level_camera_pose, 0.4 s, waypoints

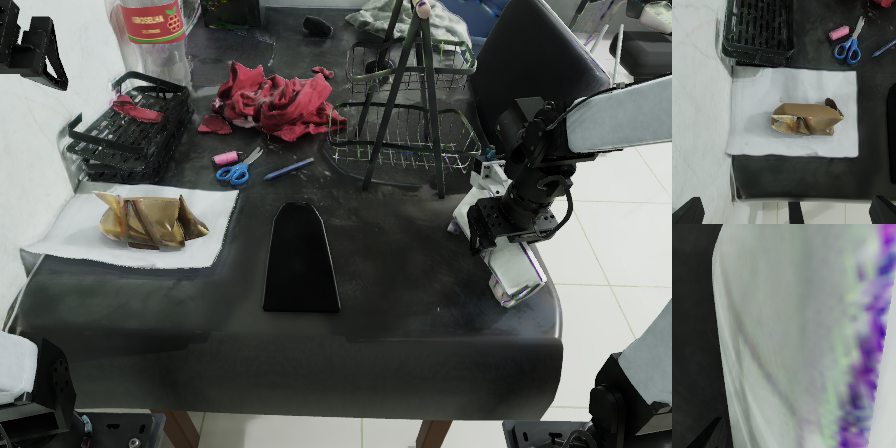R 251 522 480, -9 98 17, 97 5 23, 64. L -352 242 468, 0 87 50, 100 0 0, 95. Camera 560, 0 70 71, 100 -1 0
R563631370491598517597505523064 L412560367500587550600500500095

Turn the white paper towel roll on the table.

R557625369497598520599505491059
